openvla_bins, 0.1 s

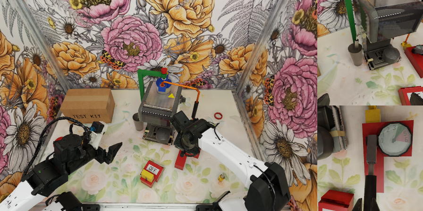R 117 186 795, 0 41 91, 90 40 -17, 12. L -190 133 701, 53 -30 79, 82 44 -37, 95. Camera 883, -1 -64 -77

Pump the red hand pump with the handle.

137 125 121 134 126 119 141 128 128 128 128 128 128 254
